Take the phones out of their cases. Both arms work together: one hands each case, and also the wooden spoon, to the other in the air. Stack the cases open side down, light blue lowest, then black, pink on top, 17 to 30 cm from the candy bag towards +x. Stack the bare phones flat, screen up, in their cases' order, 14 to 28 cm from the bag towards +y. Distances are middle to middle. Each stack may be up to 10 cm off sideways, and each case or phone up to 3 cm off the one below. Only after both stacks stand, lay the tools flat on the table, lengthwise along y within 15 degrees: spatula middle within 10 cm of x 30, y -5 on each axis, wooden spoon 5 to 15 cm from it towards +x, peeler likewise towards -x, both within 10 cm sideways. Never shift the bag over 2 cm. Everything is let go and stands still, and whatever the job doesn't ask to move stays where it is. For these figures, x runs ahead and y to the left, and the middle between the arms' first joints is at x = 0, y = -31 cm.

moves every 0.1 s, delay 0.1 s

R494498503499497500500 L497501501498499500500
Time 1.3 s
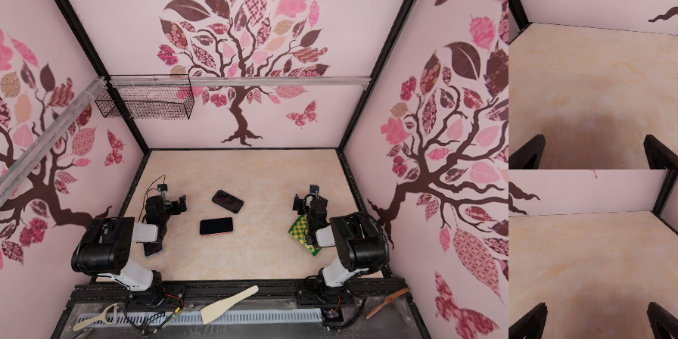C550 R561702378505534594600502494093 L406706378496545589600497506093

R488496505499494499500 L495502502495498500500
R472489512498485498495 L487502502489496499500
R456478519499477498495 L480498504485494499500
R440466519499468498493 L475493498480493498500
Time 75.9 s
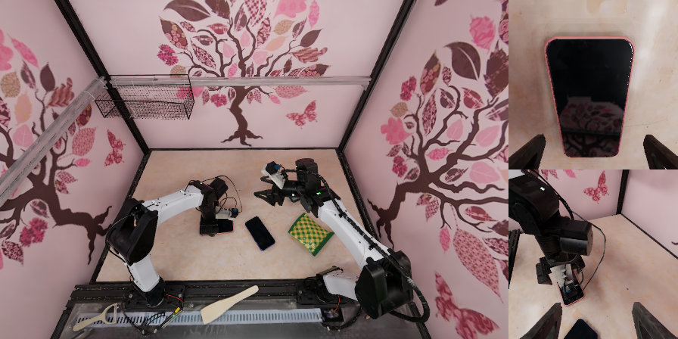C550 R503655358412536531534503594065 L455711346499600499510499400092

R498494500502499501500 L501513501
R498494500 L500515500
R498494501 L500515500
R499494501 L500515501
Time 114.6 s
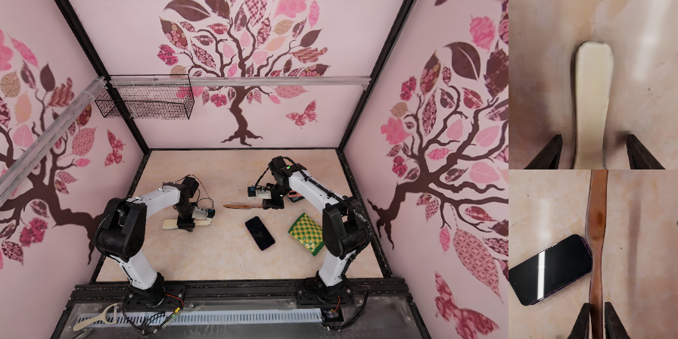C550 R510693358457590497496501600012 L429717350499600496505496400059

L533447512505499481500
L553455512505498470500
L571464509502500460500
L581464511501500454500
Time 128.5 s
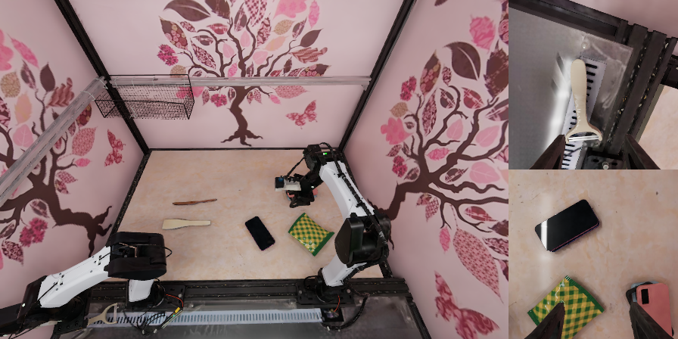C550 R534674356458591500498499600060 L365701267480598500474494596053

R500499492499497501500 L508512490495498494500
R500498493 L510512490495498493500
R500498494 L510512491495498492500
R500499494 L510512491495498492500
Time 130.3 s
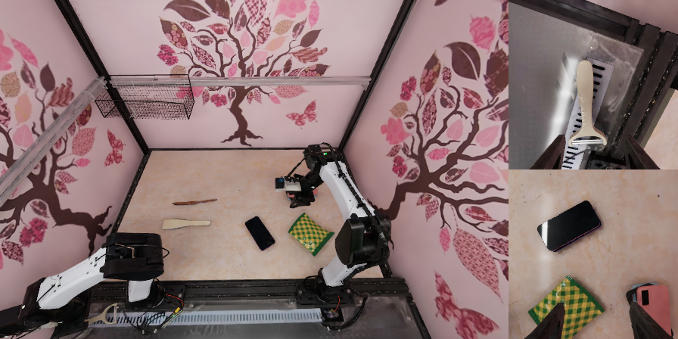C550 R534674355458591499496499600060 L365702265482598498472497596053

R500501495 L505504496498500497500
R500501495 L504503496498500497500
R500501495 L504503497498500497500
R500501495 L504503497498500497500
R500501496 L504503497498500497500
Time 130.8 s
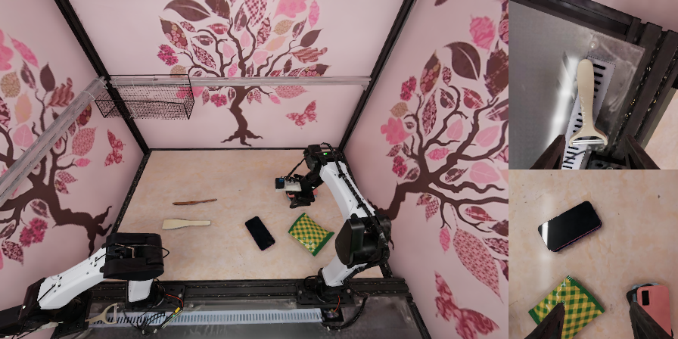C550 R534674355457590499496499600060 L366703265483598498472497596053

R500502497 L504503497498500497500
R500502498 L504503497498500497500
R501502499 L504503497
R501502499 L504503498
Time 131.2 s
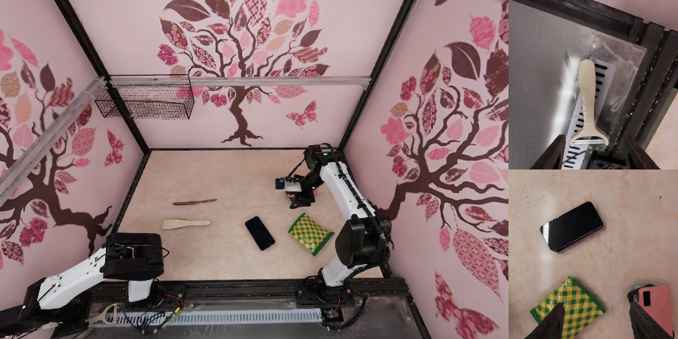C550 R534674354457590499495499600060 L366703265483598497471498596053

L503503498
L503507498
L503512497
L503522496
L502528495499500497500
L501528495
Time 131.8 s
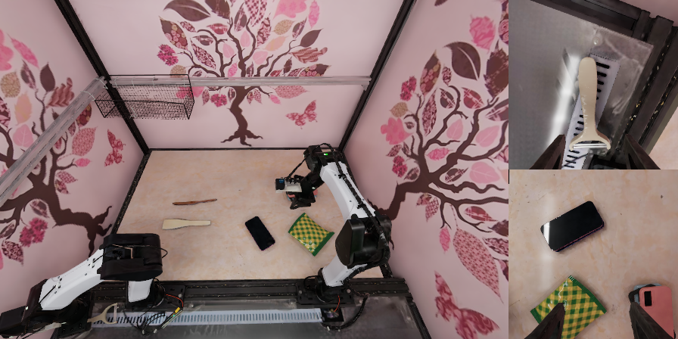C550 R534674354457590498495500600060 L367707265485599497471498596053

L498524494
L496519494497501501500
L496517494497501501500
L497515495
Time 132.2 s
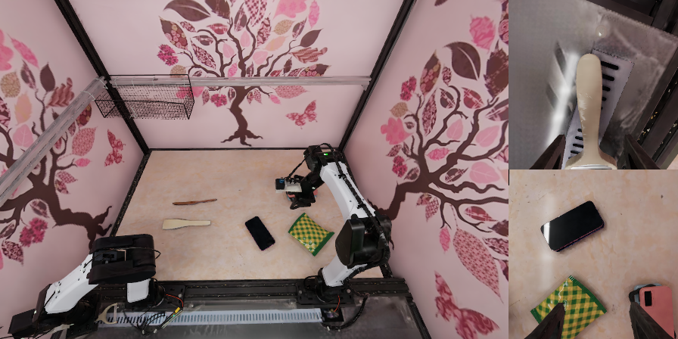C550 R534674354457590498495500600060 L367714264486599497470498596053

L498513496
L499508496
L500505497
L501503497499502499460
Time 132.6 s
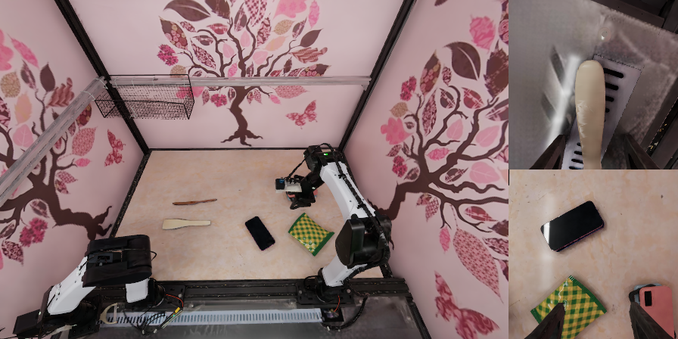C550 R534674354457590498495500600060 L366717264485599497470499596053

L503503498499502498460
L504503498499502498465
L504503499499501498485
L504503499499501498486
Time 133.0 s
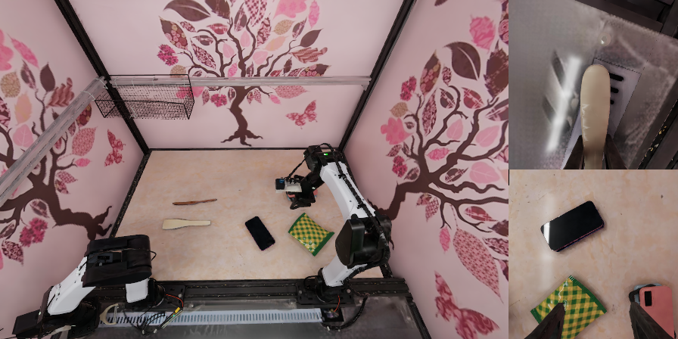C550 R534674354457590498495500600060 L365717264484599496471499596015

L504503499499501498486
L504503499499501498486
L504494498
L504485498
L505468502499505498490
L504451505499508499490
L501458522499523498490
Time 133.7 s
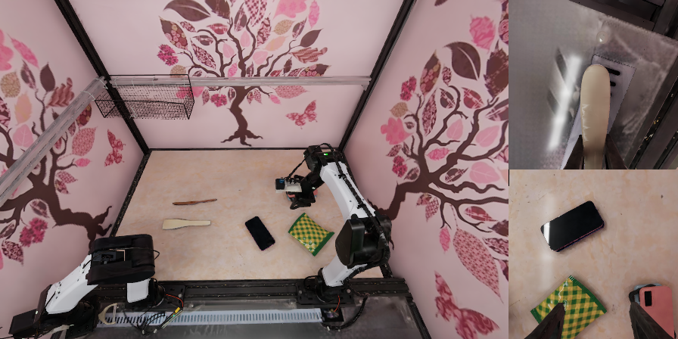C550 R534674354457590498495500600060 L365712264484599496472499596015

L502474539499537495490
L506492554500549492490
L506498557499554492490
L506497558500557495490
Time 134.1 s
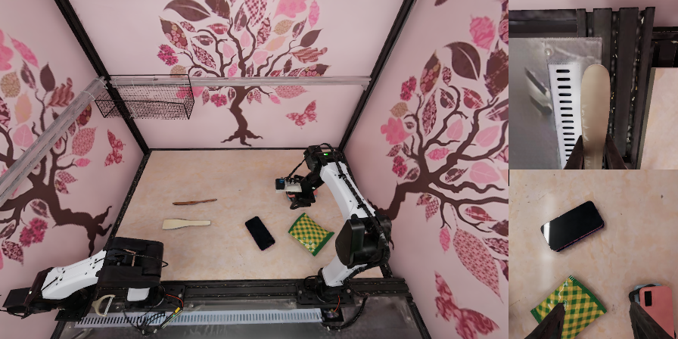C550 R534674354457590498495500600060 L364704275485599500510502600015

L507496558500558497490
L513496557500558498490
L517496556500558499490
L524496553501558498490
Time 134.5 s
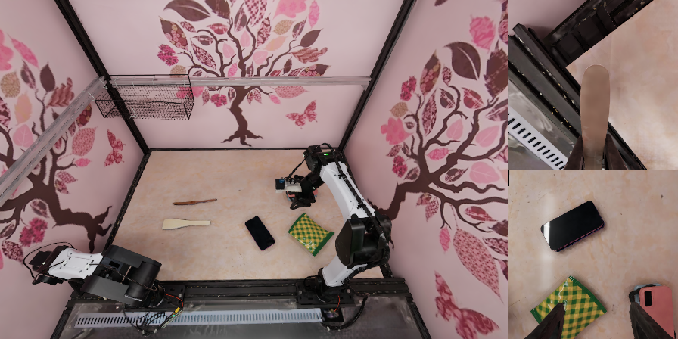C550 R534674354457590498495500600060 L367705294490599507566501575015

L528496551501558498490
L534496548501558498490
L538496546501559498490
L544496540501559498490
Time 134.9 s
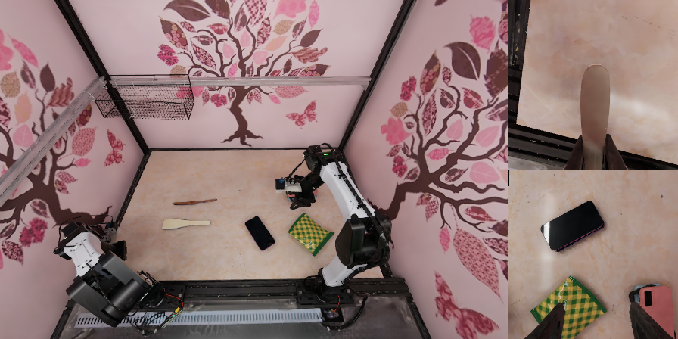C550 R534674354457590498495500600060 L376705310497599511598500522015

L547496536501558498490
L551496530501558498490
L553496526501558497490
L556496519501558497490
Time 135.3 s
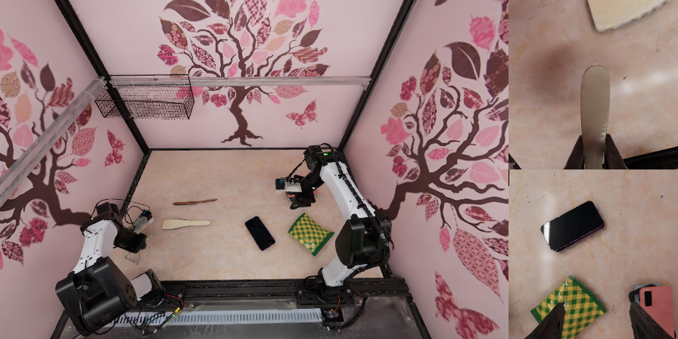C550 R534674354457590498495500600060 L391705322505599510592500460015

L558496514501558496490
L561496507501559496490
L561496502501558496490
L554502497501552496490
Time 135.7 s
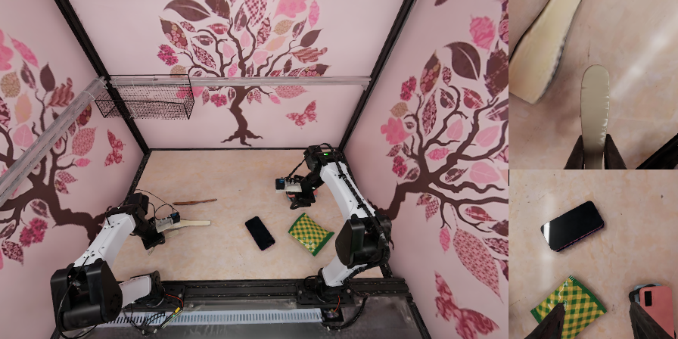C550 R534674354457590498495500600060 L409705327511599506551499414015

L547509494500546496490
L529521495499530496490
L516533495499517497490
L507532496499507497490
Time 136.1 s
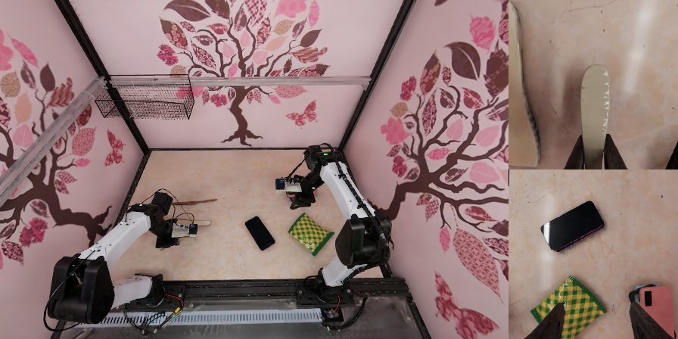C550 R534674354457590498495500600060 L422709326515599500509498400015

L505525500501504497490
L505514505502503497490
L505509503501502497490
L505505501500502497490
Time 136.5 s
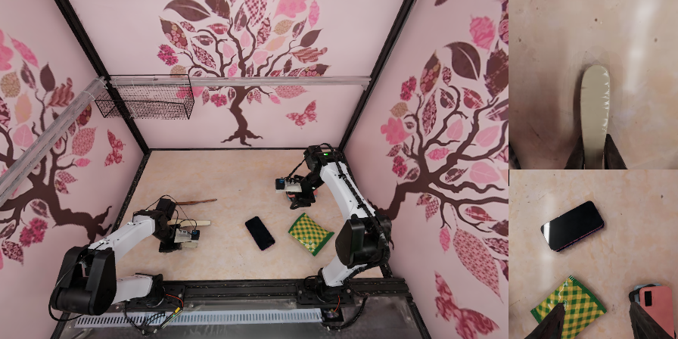C550 R534674354457590498495500600060 L422717325515599500506499400015

L504503498499502497490
L504502496498502498531
L504502494497502498531
L504502494497501498524
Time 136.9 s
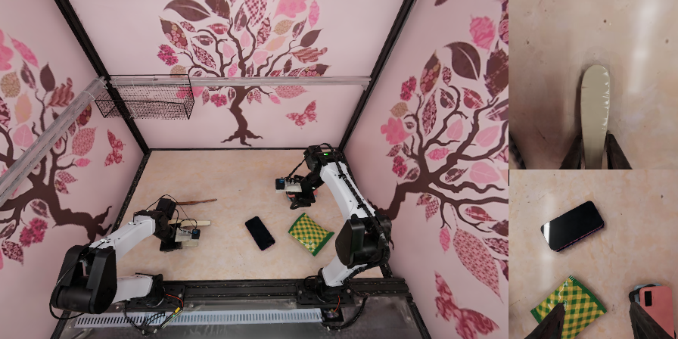C550 R534674354457590498495500600060 L423717327515599502506501400032

L504502494497501498500
L504502494497501498500
L503502493497501498500
L503496494497501498500
L504489494497501498500
L503472495497501498500
L502455497497501498500
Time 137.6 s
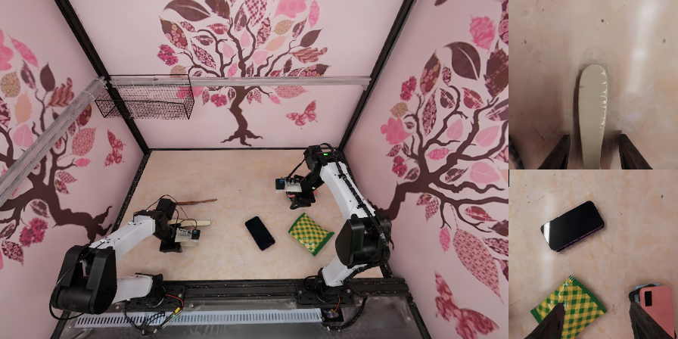C550 R534674354457590498495500600060 L423717326515599501506500400044

L496442498498501498508
L490440493495502498508
L484444485493502498512
L484448480492503498508
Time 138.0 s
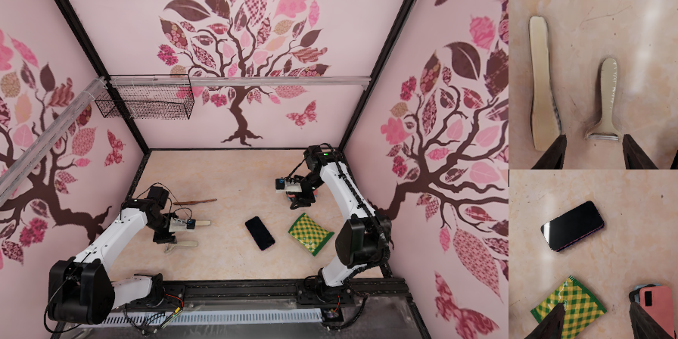C550 R534674354457590498495500600060 L420699331515599506507505400053

L489461477492503498505
L495471478493504498500
L500484480493504497500
L502491485494503497500
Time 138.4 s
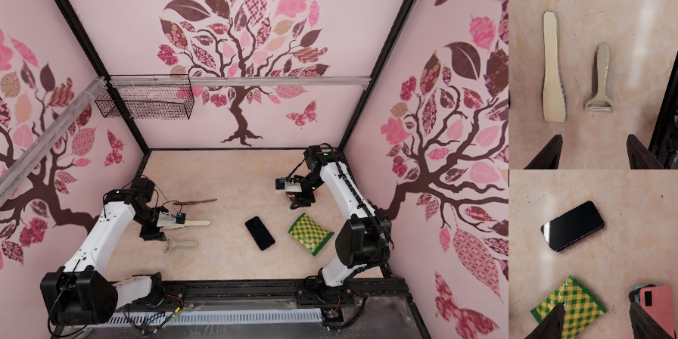C550 R534674354457590498495500600060 L416687329515599503507502400059

L503494489496502497500
L504495493497502497500
L504495495498501497500
L504495495498501497500
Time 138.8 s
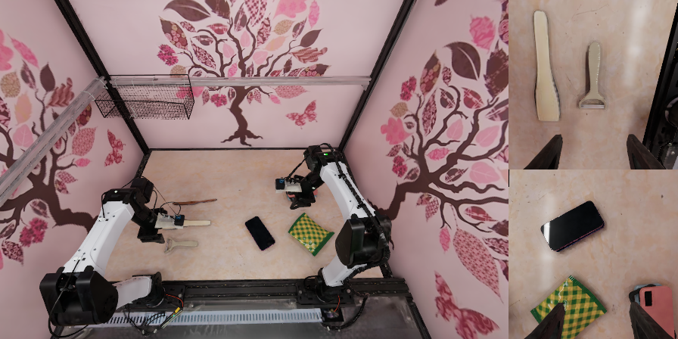C550 R534674354457590498495500600060 L415687327515599500505499400059

L504495496498501497500
L504495496498501497500
L504495496499501497500
L504495496499501497500
L504495496499501497500
L504495496499501497500
L504495496499501497500
L503495497
L502496498
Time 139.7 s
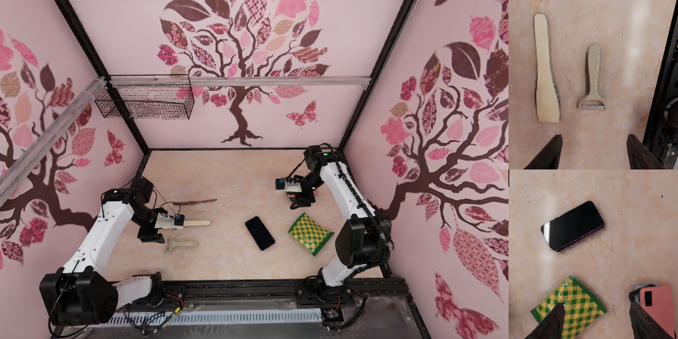C550 R534674354457590498495500600060 L416686326516599500505499400059

L501498498
L501499498
hold
hold
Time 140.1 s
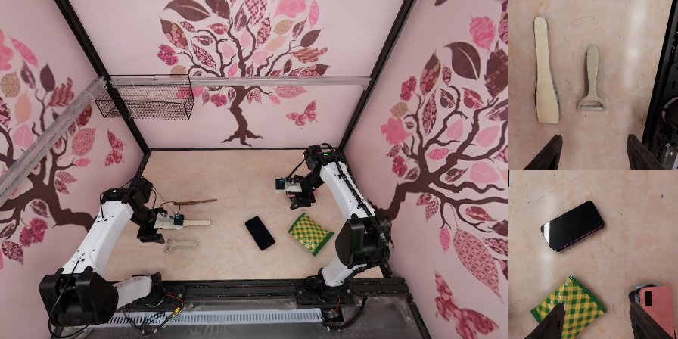C550 R534674354457590498495500600060 L416686326517598500504499400059

hold
hold
hold
hold
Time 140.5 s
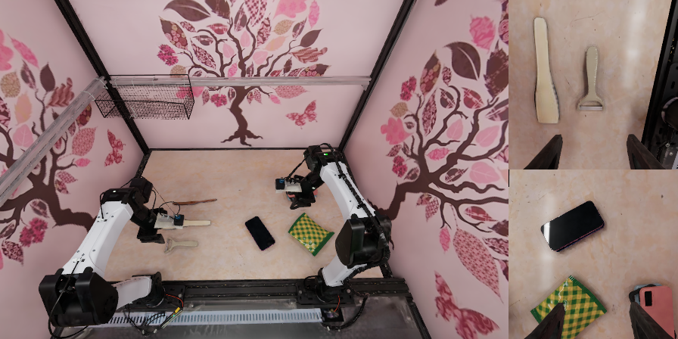C550 R534674354457590498495500600060 L416686326518598500504499400059

hold
hold
hold
hold
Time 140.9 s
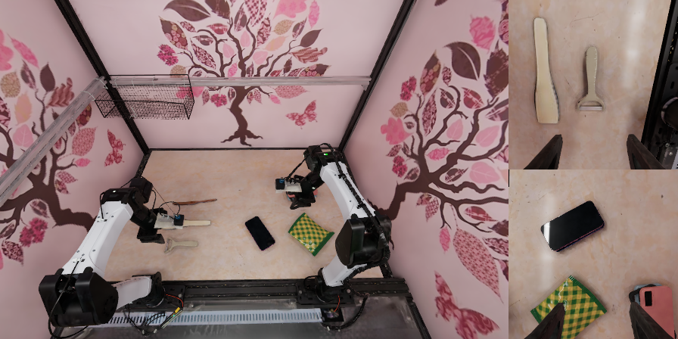C550 R534674354457590498495500600060 L416686326518598500504499400059

hold
hold
hold
hold
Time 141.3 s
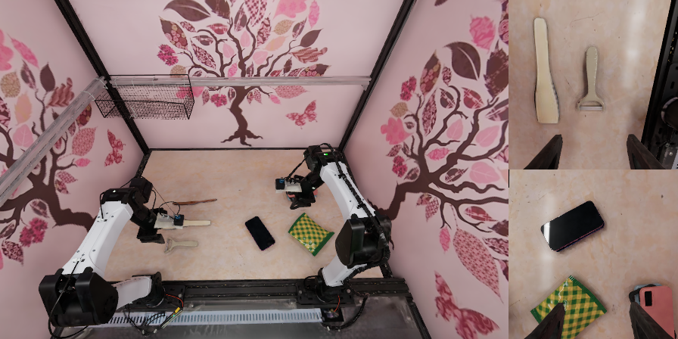C550 R534674354457590498495500600060 L416686326518598500504499400059

done
